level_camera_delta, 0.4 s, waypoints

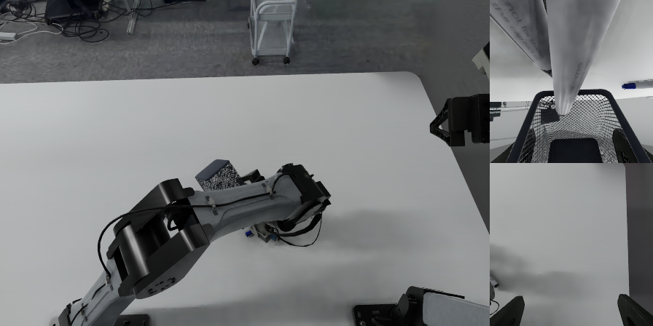R 354 393 287, -4 88 47, 100 1 6, 92. L -36 630 273, -60 62 51, -69 -7 -72, 75. Camera 698, 0 87 49, 100 0 0

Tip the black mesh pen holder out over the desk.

R500500500 L504489505505500495489
